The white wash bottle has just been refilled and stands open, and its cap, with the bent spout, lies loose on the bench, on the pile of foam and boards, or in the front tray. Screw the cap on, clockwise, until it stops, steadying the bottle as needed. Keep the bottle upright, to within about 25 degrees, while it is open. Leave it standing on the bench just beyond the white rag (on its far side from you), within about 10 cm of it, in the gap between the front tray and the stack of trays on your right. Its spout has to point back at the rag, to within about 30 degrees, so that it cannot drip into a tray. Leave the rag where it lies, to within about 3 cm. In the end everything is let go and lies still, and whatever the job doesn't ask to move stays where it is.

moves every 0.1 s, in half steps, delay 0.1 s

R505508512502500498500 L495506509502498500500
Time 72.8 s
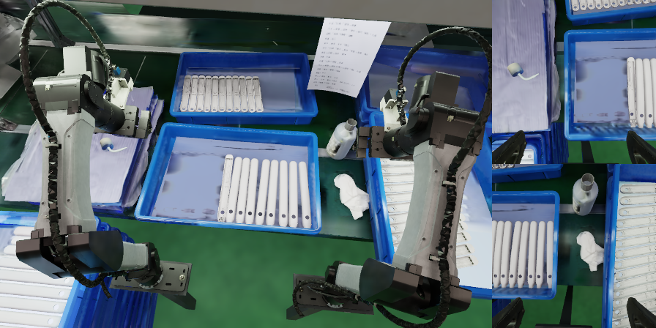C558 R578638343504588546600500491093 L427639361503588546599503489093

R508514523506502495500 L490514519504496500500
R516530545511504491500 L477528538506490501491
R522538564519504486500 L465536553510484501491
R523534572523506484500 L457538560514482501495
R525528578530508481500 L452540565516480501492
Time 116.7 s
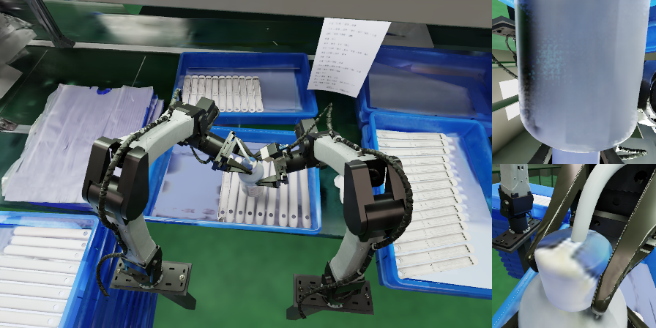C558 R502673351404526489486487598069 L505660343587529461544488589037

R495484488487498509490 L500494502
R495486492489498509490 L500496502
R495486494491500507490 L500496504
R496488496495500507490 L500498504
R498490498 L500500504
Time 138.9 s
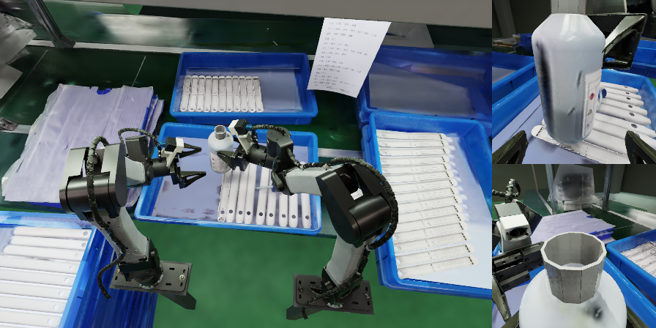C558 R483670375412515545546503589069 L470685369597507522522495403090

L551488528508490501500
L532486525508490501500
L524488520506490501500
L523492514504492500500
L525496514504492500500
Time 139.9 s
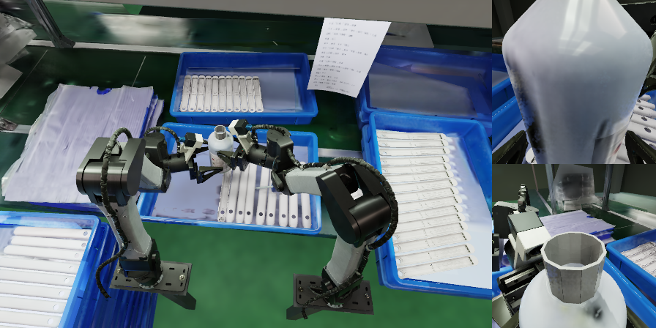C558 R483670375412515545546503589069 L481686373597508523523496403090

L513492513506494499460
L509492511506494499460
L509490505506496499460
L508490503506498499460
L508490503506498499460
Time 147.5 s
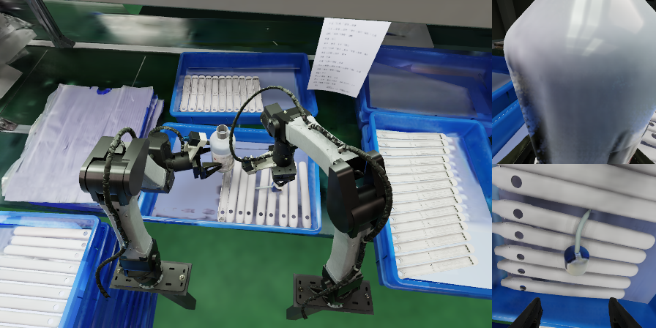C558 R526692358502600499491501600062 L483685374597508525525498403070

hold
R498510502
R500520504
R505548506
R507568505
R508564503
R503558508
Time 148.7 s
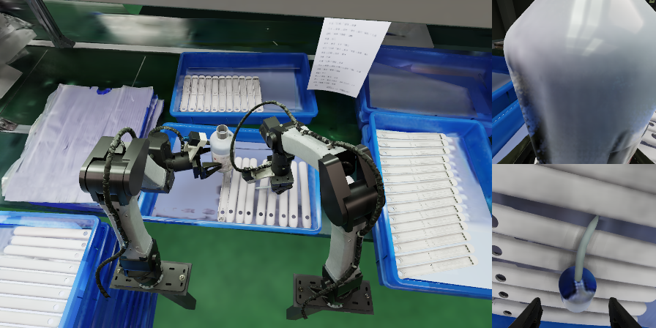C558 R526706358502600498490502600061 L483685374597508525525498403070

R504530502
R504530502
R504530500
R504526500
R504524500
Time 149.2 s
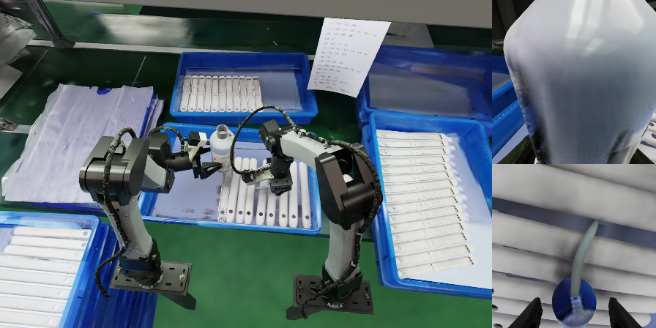C558 R526710359502600499490501600061 L483685374597508525525498403070

R504518500
R506516497
R506514495
R506512495
R506512495
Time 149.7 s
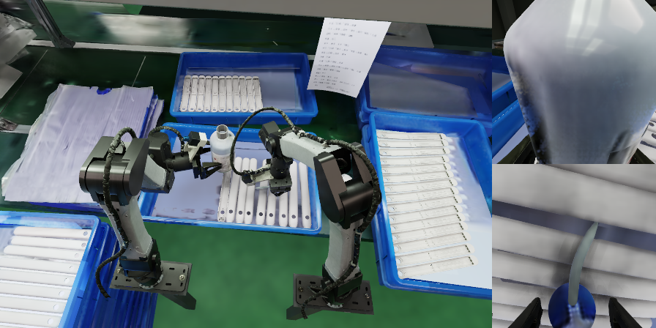C558 R526711359502600500490501600061 L483685374597508525525498403070

R506512495
R506508495
R502504500
hold
hold
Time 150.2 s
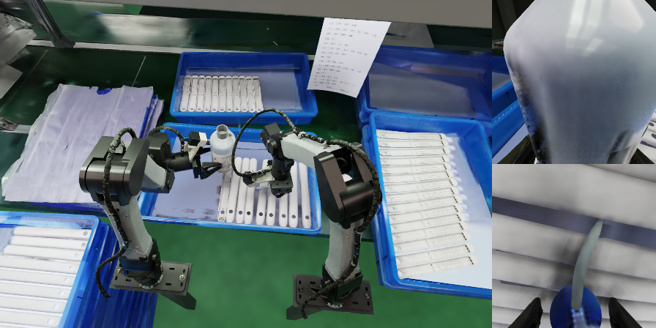C558 R527713359501600499491501600061 L483685374597508525525498403070

hold
hold
hold
R500500498500500500460
R502500498500500500460
R500500498500500500460
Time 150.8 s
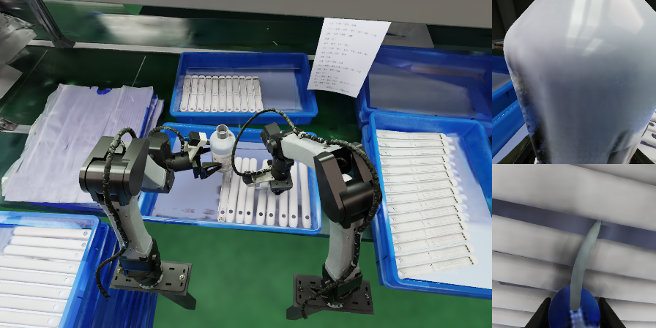C558 R527713359501600499491501600040 L483685374597508525525498403070

R500498500502500500465
R500498500502500500465
R500498500500500500465
R502492500
R502484500
R506462499500500502490
R510440501500500504490
R516412503503502512490
R519390506506504522490
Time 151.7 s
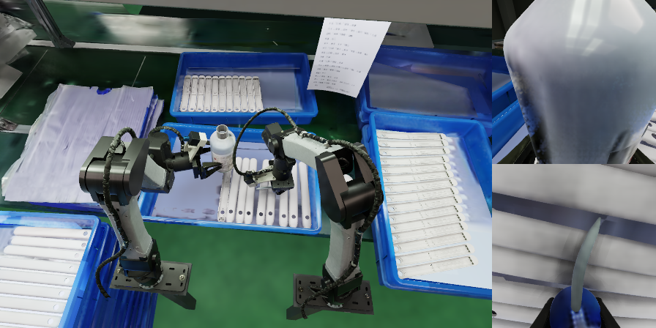C558 R528711358500600498493502600036 L483685374597508525525498403070

R516388505506504526490
R516390503505502532490
R512394501503502536490
R510404499501500534490
R509402505504502540490 L508502497
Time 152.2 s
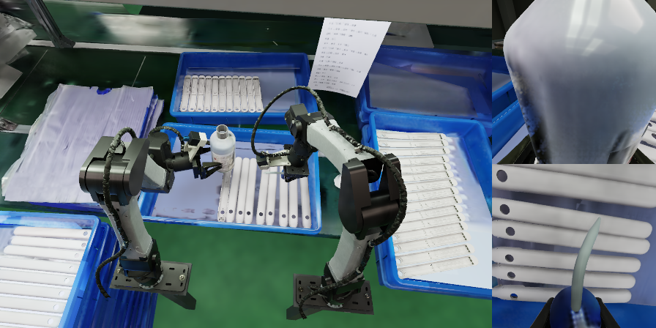C558 R534693361484599502501498600036 L483685374597508525525498403070

R507400507504502546490 L516502497
R509396511507504552490 L537504491498498498490
R507392513509504555490 L559506485498496496490
R501390514509504557490 L574508479496496496490
R499388514509504559490 L574518479492492497490
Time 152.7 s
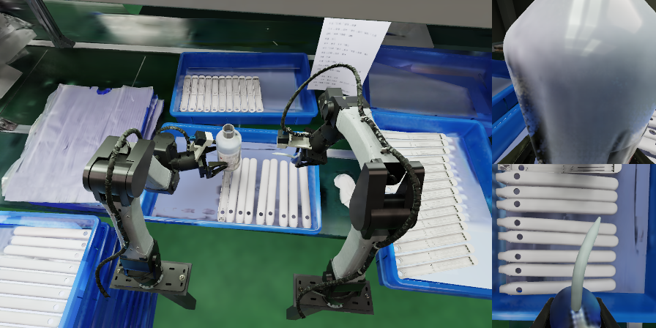C558 R539679365459591507511497599036 L489683374597507525525500403070

R495396514507504560490 L571524484490488497490
R493408515505504560490 L569528486490486497490
R485424515503504560490 L569526486490486497490
R482430518503506560490 L567524488490484497490
R480432520505506560490 L563520490492484497490
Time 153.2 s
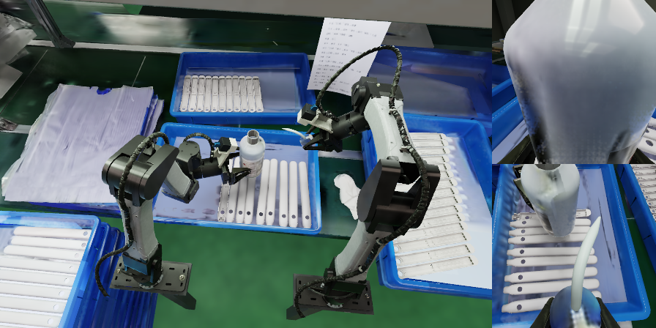C558 R542663370433572515520497598036 L506685369597507525525496403070

R480434524507506556490 L558516495494484497490
R484442522508506545490 L542512502498486496490
R486448517508504539490 L535506509500486496490
R487454517507504534490 L529502509502488496490
R491460517505504530490 L529502507502490496490
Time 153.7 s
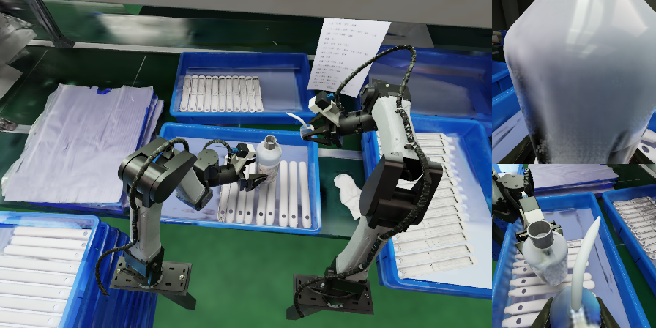C558 R541656373417552520525502597036 L517688365595508529530492405070

R493466517504504524490 L526502504502492496490
R495470516504504522490 L522504502502494496490
R497472514506504518490 L518504502502494496490
R497474514506504518490 L516504503502494496490
R497476514504504518490 L518502500504494496490
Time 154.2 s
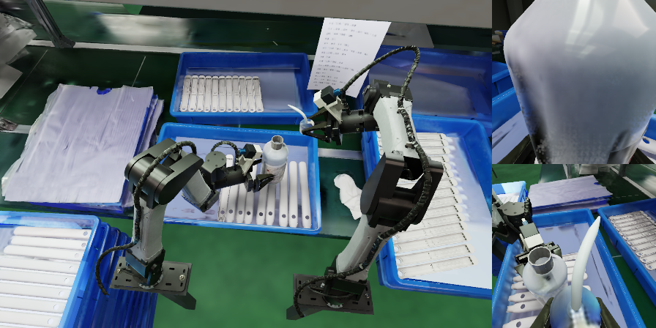C558 R540652375412542523527503596036 L521688365595508531532491406070

R497478512504504518490 L518500500504496496490
R497482508501502514490 L512500503504496496490
R499486506501502512490 L506500503504496496490
R498488504503500508490 L502502504504498496490
R498490504503500508490
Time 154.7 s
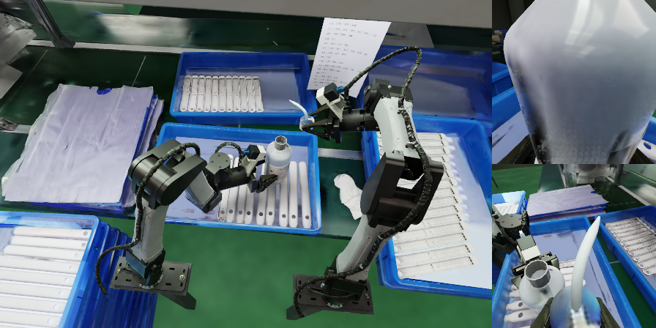C558 R540650376411537525528504596036 L523688365594508532533491406070

R498490502503500506490
R498492502 L502498502504498496490
R500494502 L502496502504498496490
R500496502 L502492502
L502494500
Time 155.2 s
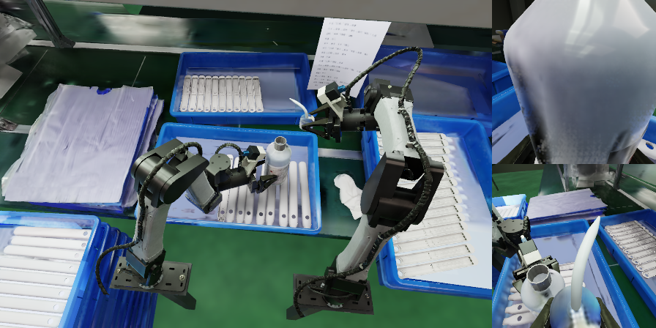C558 R540649377410535526529504596036 L523689365594507533533491406070

hold
hold
hold
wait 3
R488500495
R475500488
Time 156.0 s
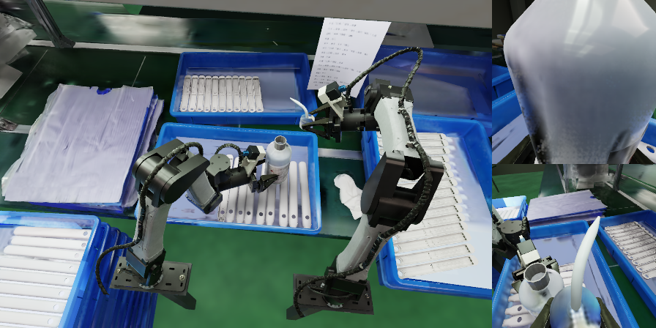C558 R540649377410534526529504596036 L524688365594506533533492406070

R449502474498500502490
R428494462
R418482459506500501490
R427476470510502501490
R446482481506504499490 L500504500
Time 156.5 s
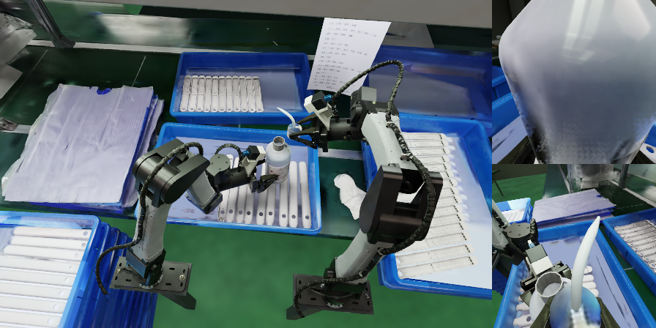C558 R530652370409533524528508596036 L524688365594505533533492406070

R457494490 L500504502
R474500498506506497490
R486506501508506495490
R492508501508506495490
R496508504507504493490
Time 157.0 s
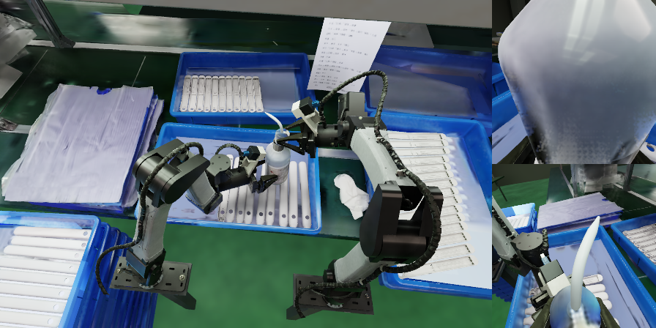C558 R522653367408531523528511596036 L524689365594507533534491406070

R498512502507504493490
R500514500507504493490 L500494500
R500520498505504493490 L498494500
R500520498505504493490 L498490502
R502512500507504491490 L498488502
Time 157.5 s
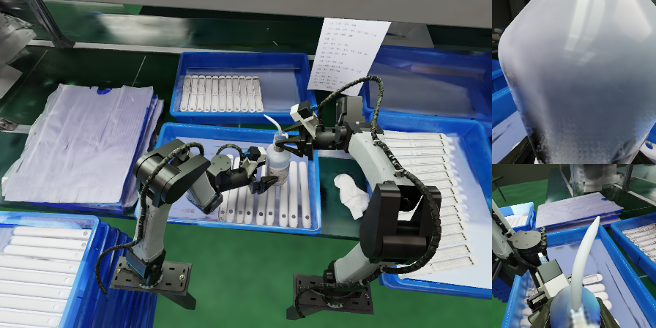C558 R522656367408530524528510596036 L524690365594508533533490406070

R502508500505504491490 L498488502
R502512500505504491490 L500488500506500495490
R502512500505504493490 L500488500506500495490
R502510498503504492490 L500488500506500495490
R502508498503504492490 L500486500506500495490
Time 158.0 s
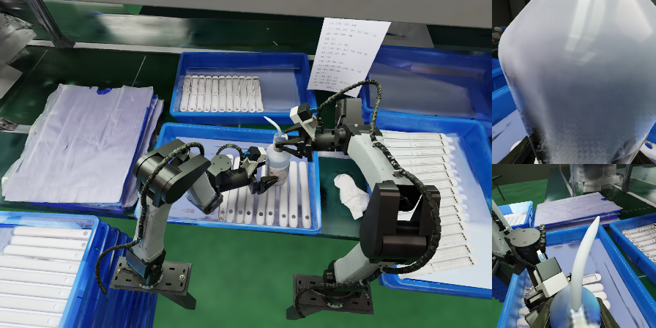C558 R522657367408530524528508596036 L524691365594509533534490406070

R502506498501504492490 L500486500506500495490
R502506498501504492490 L500486500506500495490
R502506498501504492490 L500486500506500495490
R502508498501504494490 L500488500
R502510500499504494490 L500490500
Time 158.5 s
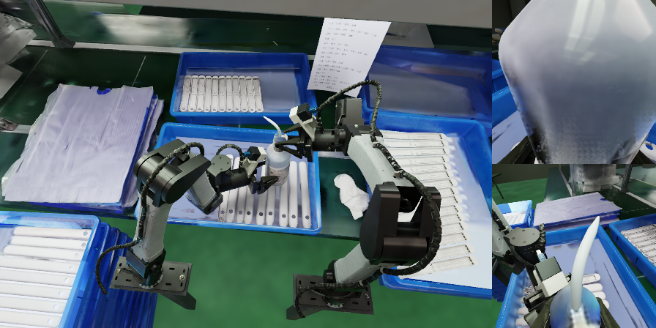C558 R522657367408530525528507596036 L524690365594508533534490406070

R502510500 L500490500
R502508502 L500490500
L500490500
L500490500
L500492500
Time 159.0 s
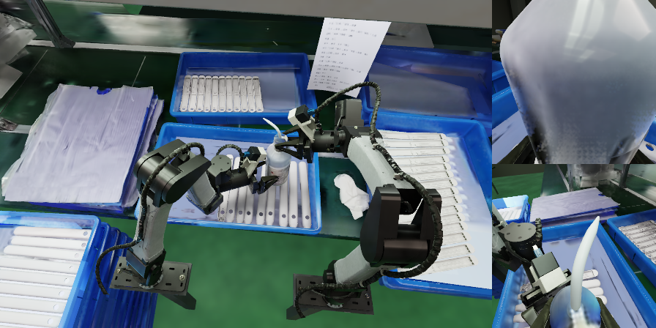C558 R522658367410533527530505595036 L524690365594507533534490406070

R498496498 L500492500
R498496498 L500492500
R498496498 L500494500
L500494500
L500494500
L500494500
L500494500
L500494500
L500494500
L500496498
L500496498
L500496500
L500496498
R500498498500498502517 L500496500
R498498498500498502517 L500496500
R498498500500498502516 L500496500
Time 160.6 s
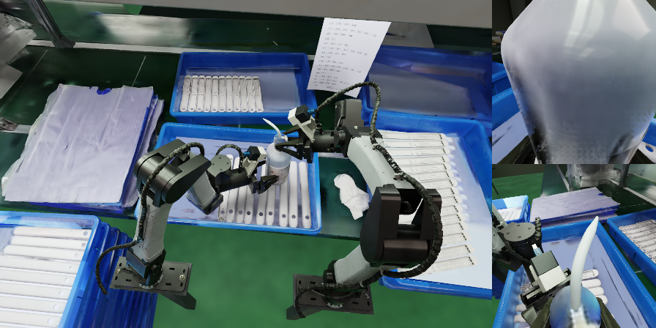C558 R522658367409533526530507595044 L524689365594505533533491406070

L500506500
R503502506506500497500 L500516502493498507490
R503502506508500497500 L500520502491498507490
R503500506506500497500 L500522502491498507490
R503500506506500497500 L500522502491498507490
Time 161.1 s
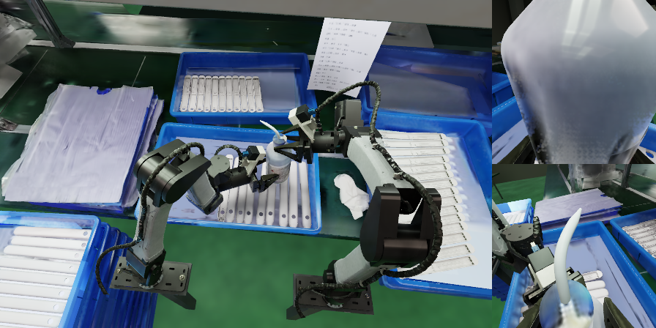C558 R522658366409532525529510595052 L524686365595502532533494406070

R501500506506500497500 L500522502491498507490
R500500504 L500520500491498507490
R500498504 L500518500493500507490
L500510500494500505490
L500504500
